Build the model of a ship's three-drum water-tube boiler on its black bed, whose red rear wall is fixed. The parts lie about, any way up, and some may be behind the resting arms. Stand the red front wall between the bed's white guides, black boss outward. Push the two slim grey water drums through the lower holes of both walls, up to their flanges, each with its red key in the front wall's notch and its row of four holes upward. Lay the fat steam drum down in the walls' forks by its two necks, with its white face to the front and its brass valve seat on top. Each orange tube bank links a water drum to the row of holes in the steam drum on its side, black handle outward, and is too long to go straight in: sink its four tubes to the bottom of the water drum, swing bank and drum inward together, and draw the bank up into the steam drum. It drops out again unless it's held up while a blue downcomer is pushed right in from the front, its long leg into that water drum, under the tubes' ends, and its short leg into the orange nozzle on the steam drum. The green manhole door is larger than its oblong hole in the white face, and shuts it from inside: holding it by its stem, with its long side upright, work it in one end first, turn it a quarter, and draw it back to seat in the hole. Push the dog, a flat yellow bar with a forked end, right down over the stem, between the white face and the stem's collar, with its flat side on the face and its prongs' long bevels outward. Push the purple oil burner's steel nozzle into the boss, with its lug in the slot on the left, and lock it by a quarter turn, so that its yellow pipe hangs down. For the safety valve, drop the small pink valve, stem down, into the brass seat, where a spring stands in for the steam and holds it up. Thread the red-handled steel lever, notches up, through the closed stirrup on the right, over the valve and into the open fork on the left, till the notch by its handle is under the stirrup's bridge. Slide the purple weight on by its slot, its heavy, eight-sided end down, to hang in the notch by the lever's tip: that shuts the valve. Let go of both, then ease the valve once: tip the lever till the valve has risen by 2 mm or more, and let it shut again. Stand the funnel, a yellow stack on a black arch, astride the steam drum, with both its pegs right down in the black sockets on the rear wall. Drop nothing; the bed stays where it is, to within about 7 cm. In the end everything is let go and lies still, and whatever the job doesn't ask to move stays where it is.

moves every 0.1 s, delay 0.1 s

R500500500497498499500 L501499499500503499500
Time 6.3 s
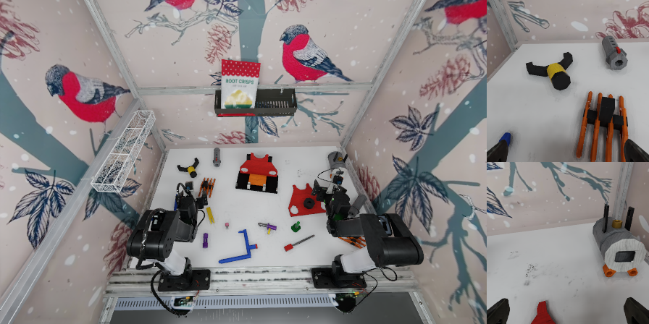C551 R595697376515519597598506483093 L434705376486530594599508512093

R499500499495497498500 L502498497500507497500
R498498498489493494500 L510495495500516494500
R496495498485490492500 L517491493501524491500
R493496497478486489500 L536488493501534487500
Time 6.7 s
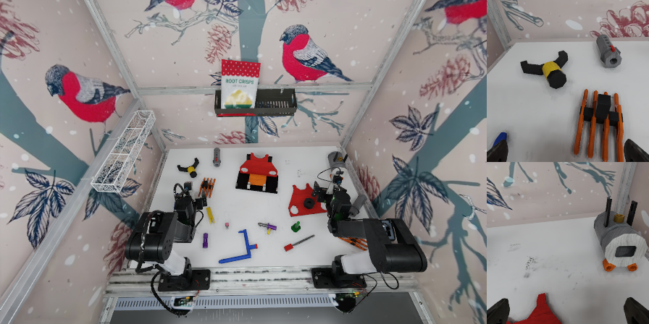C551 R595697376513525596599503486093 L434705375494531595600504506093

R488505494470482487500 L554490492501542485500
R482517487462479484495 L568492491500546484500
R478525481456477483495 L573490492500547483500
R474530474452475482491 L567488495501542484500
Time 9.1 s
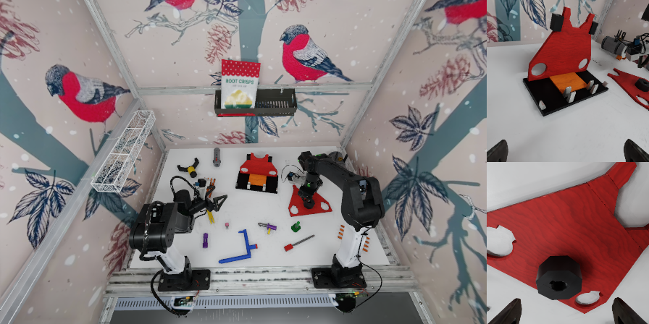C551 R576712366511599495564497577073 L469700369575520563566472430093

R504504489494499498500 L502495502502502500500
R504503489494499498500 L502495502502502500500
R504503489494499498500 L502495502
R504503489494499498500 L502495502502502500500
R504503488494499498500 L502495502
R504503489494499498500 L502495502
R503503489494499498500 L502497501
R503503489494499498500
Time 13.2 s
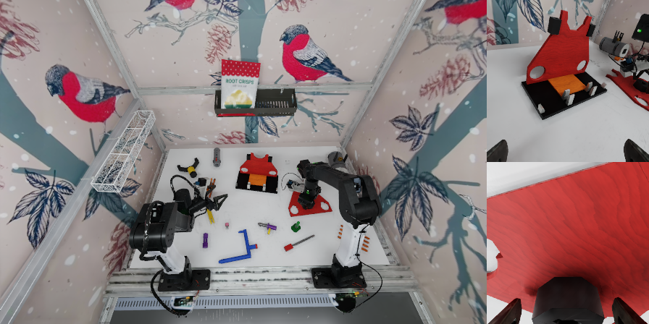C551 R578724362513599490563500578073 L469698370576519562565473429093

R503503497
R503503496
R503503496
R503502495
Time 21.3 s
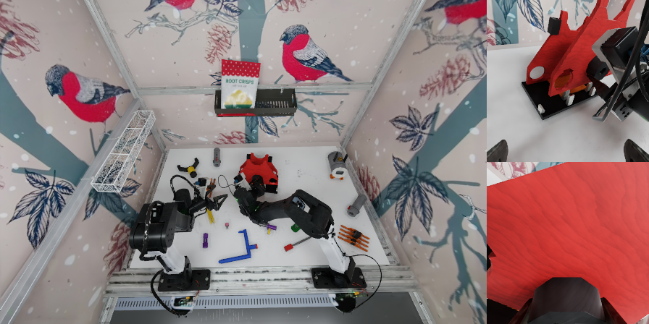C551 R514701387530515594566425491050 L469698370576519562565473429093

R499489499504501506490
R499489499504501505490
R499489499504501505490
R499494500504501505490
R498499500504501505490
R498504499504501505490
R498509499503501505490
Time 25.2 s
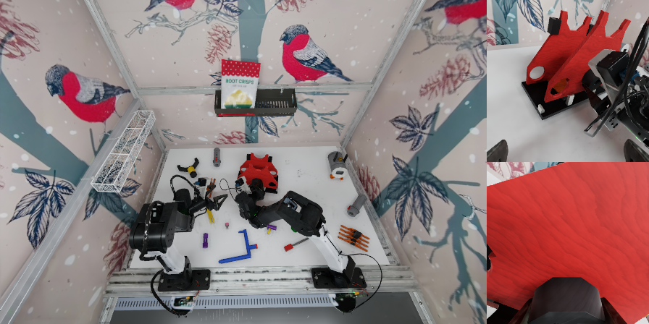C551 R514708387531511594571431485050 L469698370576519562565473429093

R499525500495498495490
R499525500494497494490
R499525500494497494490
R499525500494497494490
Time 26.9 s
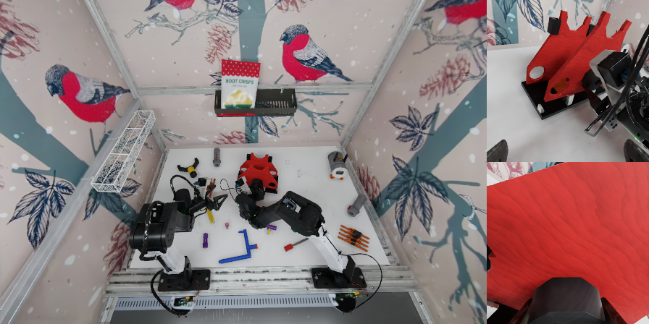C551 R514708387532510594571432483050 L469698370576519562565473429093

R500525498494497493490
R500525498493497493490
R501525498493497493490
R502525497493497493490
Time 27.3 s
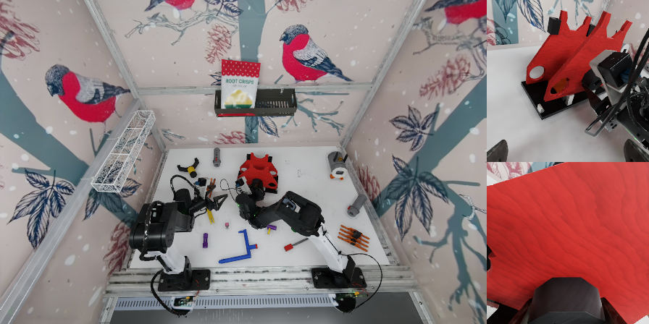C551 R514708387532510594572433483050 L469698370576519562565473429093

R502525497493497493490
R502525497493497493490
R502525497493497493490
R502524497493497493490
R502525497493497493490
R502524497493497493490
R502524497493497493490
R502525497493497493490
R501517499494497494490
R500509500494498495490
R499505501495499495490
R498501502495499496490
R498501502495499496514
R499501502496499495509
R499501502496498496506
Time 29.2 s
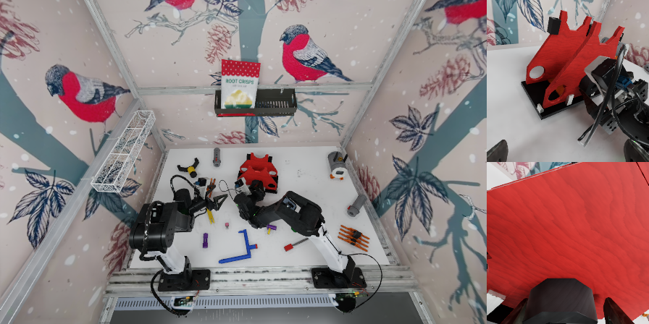C551 R514710387531513594570429487059 L469698370576519562565473429093

R500493502
R500493502
R500493503
R500493502
R500493502
R500493502
R500493502
R500493502
R500492502
R500492502
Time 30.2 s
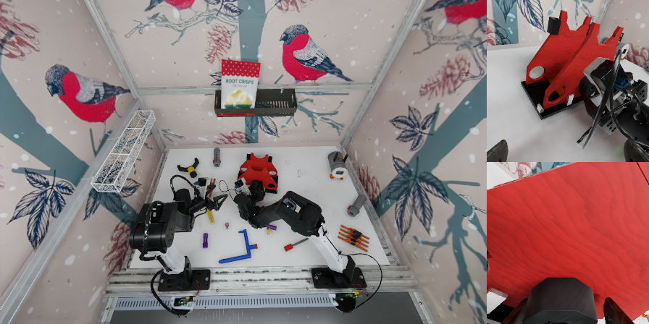C551 R514711387531514594569429488059 L469698370576519562565473429093

R501491503
R501490502
R501490502
R501490502
R501490502
R501490503
R501491502
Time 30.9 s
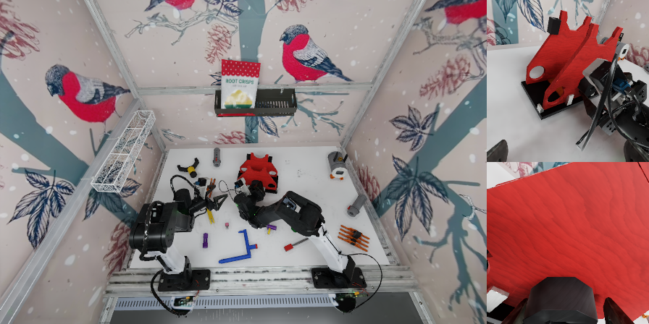C551 R514711387531514594569428488059 L469698370576519562565473429093

R500491502
R500491501
R500491502
R500491502
R500491502
R499491501
R499491501
R499491501
R500491502502501502509
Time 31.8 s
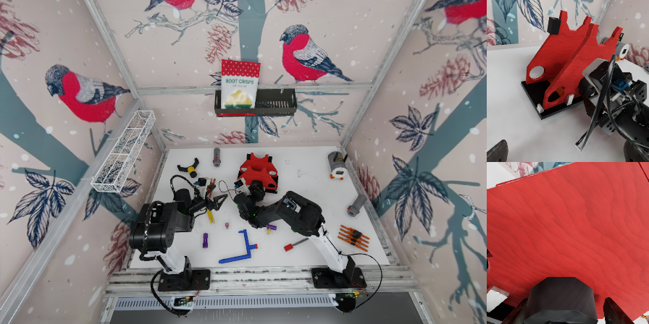C551 R514711387531514594568428489059 L469698370576519562565473429093

R500491502502501502509
R500492502502501502505
R499493501
R499493501
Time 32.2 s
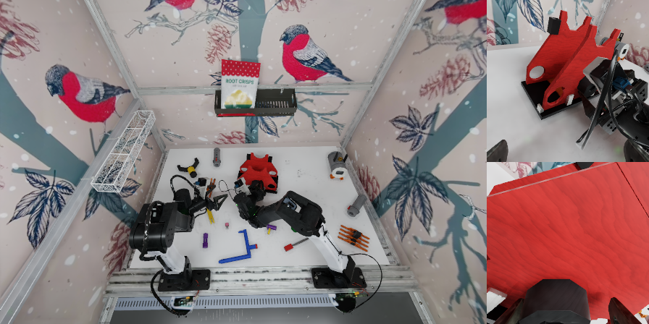C551 R514711387531514594568428488067 L469698370576519562565473429093

R499493501
R499493501
R499493501
R499493502
R500493502
R499493502
R499493501
R499493501
R499493501
R499493502
R499493501
R499493502
R499493501
R500493502
R499493501
R499493502
R499493501
R499493502
R499493502
R499493502
R499493501
R499493501
R499493501
R500493502
R499493501
R499493501
R496493493 L494499505500498501500
R494492485 L489497509499495502500
R494491480 L484499527495484507500
R492493476 L479501545493472512500
R496496479501499507500 L476510566489462517491
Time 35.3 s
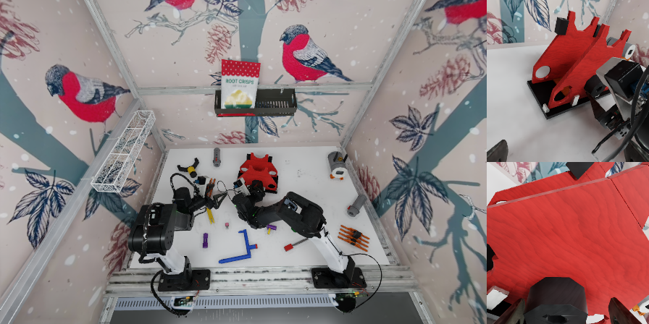C551 R512708384531513594570429487067 L468697374571522567570473434093

R500500483501498512500 L474521577485456520491
R507502482501495523500 L468533583482451521491
R509503480502493531500 L463544582480448522495
R511501473502489540500 L463547567480453519500
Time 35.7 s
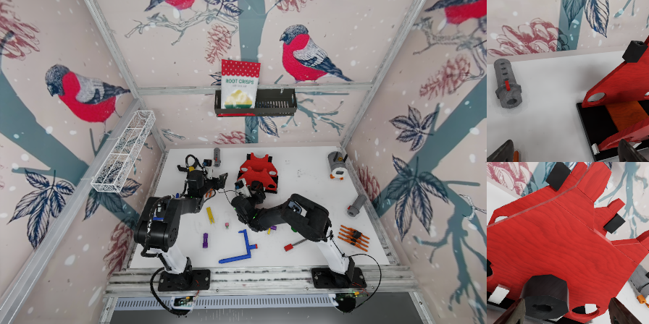C551 R513703379529514595580442484067 L467697399539536585592484464082

R510498470503486547500 L464544553483458517500
R514494467504485551500 L468540538487471512500
R515491467505485554500 L472538531491481508500
R515489466505485554500 L479533521493488505500
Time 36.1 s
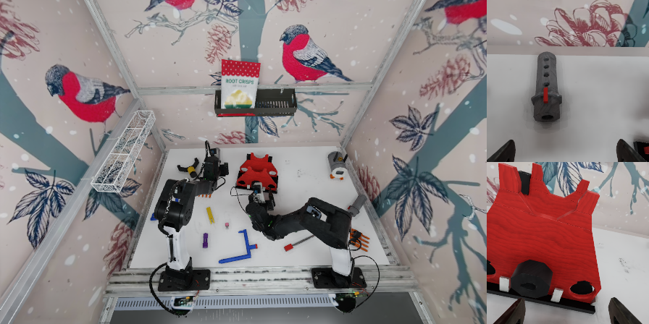C551 R521700370514517598597480489067 L463706418505549587600496497081

R515487466505485553500 L483527516495492503500
R512488469505485549500 L487517509497495502500
R510488471505486545500 L489510506499496502500
R504491476504487538500 L490508503499496502500
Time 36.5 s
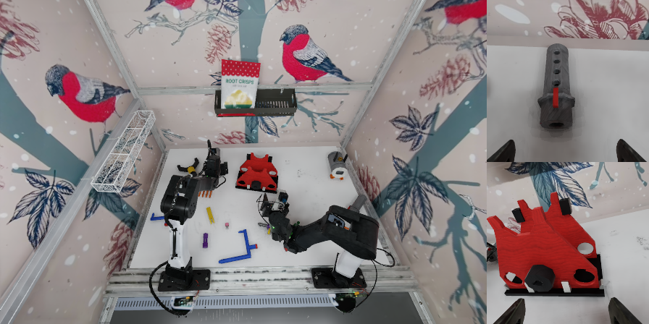C551 R530695360498512599596528498067 L460712422499553585600498502081

R502492479503488532500 L491508503499497502500
R498494485502490524500 L492509503499497501500
R497497488502491517500 L492508503499497501500
R495501491501492510500 L492508503499497501500
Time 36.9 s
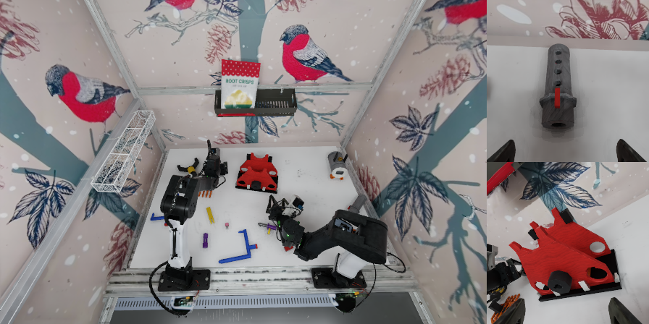C551 R533691355490504599582557506067 L460712422499553585600498503081

R494506492500493504500 L492508503499497501500
R493508494499493500500 L492508503499497501500
R493510494498493498500 L492508503499497501500
R494512494498494497500 L493508503499497501500
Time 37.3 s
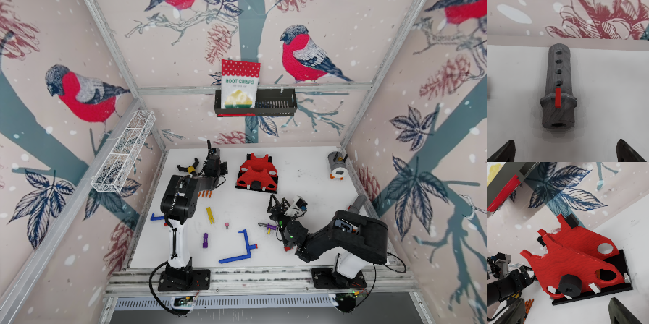C551 R533688354489501599577563508067 L460712423498553585600499503081

R494512494498494496500 L495505502
R494513494498494496500 L497501501
R494513494498494496500
R494513494498494496500
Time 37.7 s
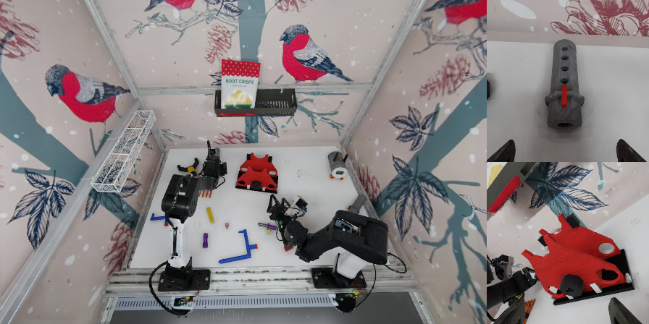C551 R533688354488501599576564508067 L458714423496554584600500505081

R494513494498494496500
R494513494498494495500
R495512496498495496500
R495511497498496496500
R496511497498496496500
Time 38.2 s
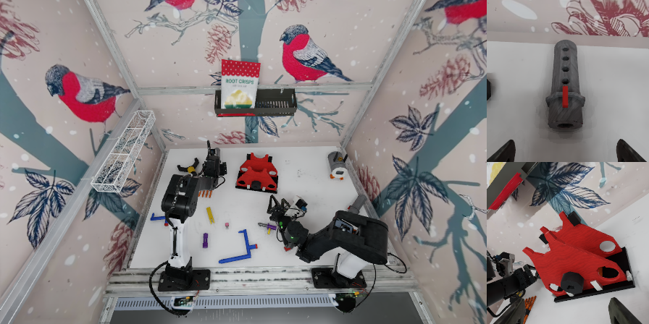C551 R533689353487501599576564510067 L458714423496554584600500505081

R496511497498496496500
R496511497498496496500
R496511497498497496500
R497511497498497496500
R497511497498497496500
R497511497498497496500
R497511497498497496500
R497511497498497496500
R497510497498497496500
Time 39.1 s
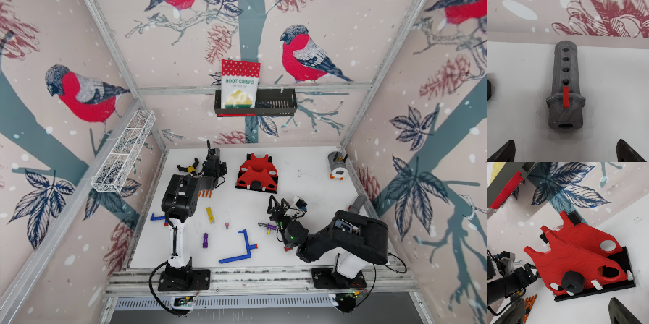C551 R532689353486501599576564510067 L458714423496553584600500506081

R497509498498498497500
R498506499499498498500
R498505500
R499505500
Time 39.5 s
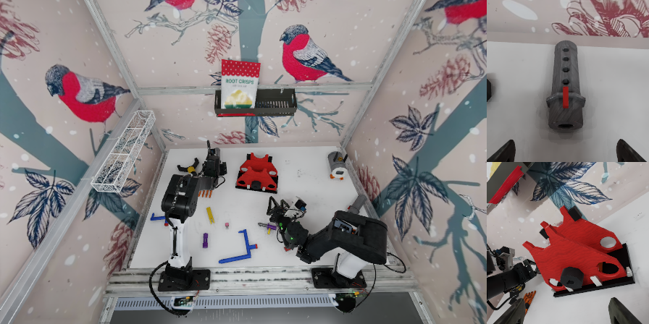C551 R532690353484502599577563511067 L458714423496553584600500506081

R500504500
R500503500
R500502500
R500502500
hold
R500502500 L499507504
R500502500 L498513509
L497520513
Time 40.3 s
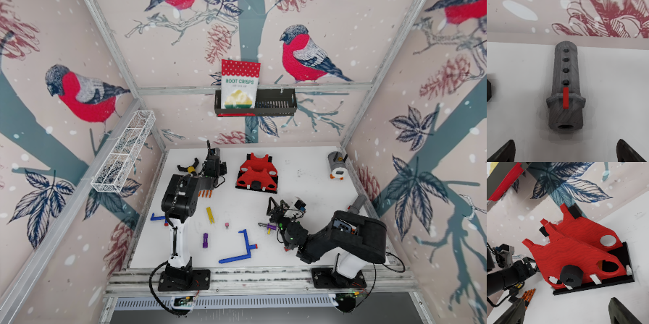C551 R532691352483503599578562511067 L458714424495553584600499506081

L498524515
L499520516501500500500
L501513518
L502506517503501499500
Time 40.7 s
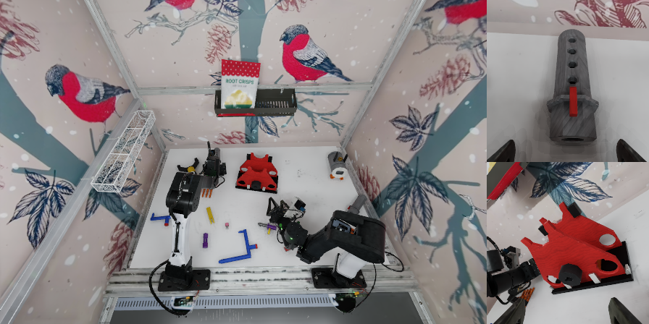C551 R532691352483503599578562511067 L456722428494555583600500507081

L502504515503501499500
L502503510
L502504505
L503503502
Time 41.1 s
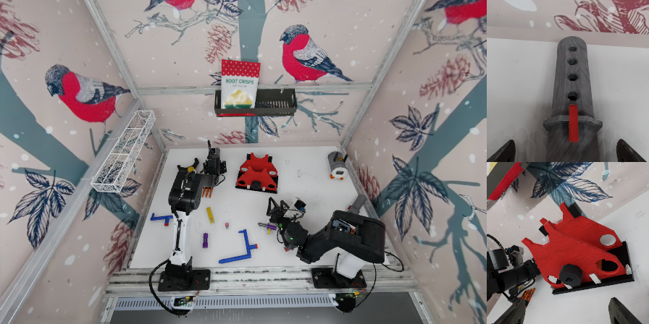C551 R532691352483503599578562511067 L456722432493554584600500508081

L503503501
L503503501
L503503501
L503503501
L503503501
L502503501
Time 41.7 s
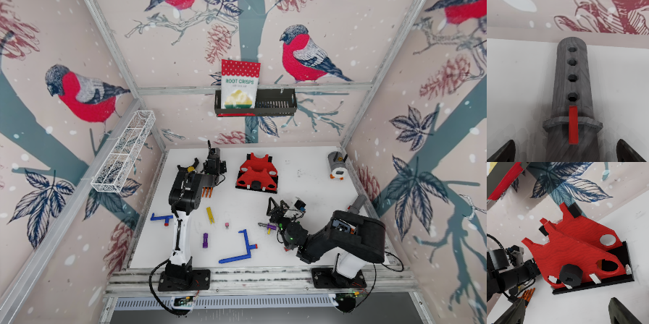C551 R532691352483503598578562511067 L456723432493553584600500508081

L502503500
L501502500
hold
hold
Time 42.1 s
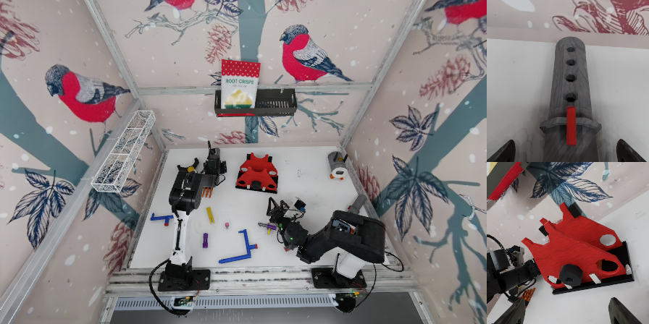C551 R532691352483503598578562511067 L457723433494553585600499507081

L500501499500501500460
L500501499499501500460
L500502499499501501463
L500502499499500501484
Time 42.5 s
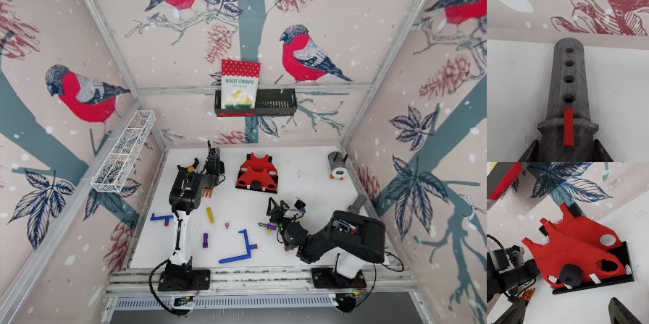C551 R532691352483503598578562512067 L457723433495553585600498507042

L500502499499500501488
L500502499499500501488
L500502499499500501488
L500502499
L500502499
hold
L500502499
hold
hold
L499502499
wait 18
L500492499
L500483499
L501462493500501500490
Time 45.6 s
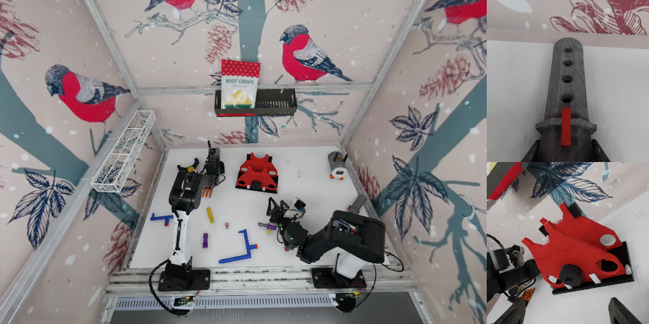C551 R532691352483503598578562512067 L457723433495553585600499506038

L503442486500503500490
L508427469502505500490
L514415457506506500490
L522420444508507499490
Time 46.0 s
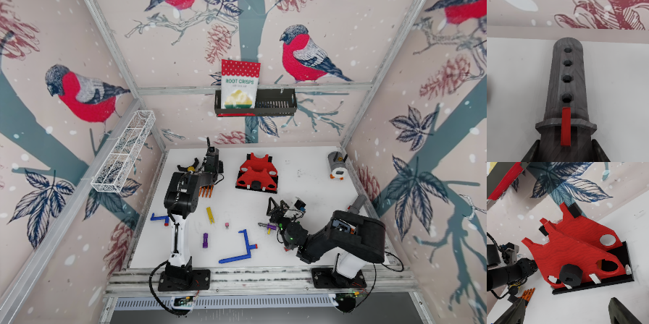C551 R532691352483503598578562512067 L456715426494559581600502506038

L528430437509508498490
L530449431509508498490
L527462428508507498490
L525471429508505498490
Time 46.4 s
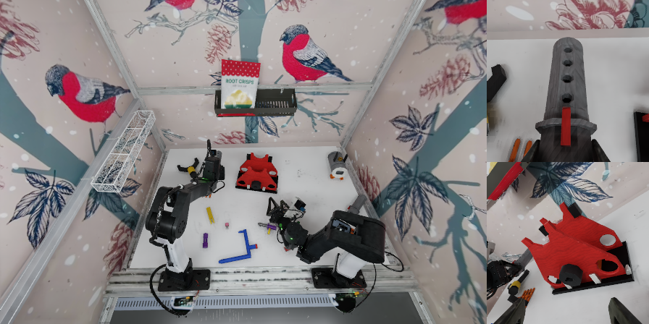C551 R532691352483503598578562512067 L462701404500558581600503498038

L525474430509504496490
L525479431510503495490
L524484431510502495490
L524493433509501494490
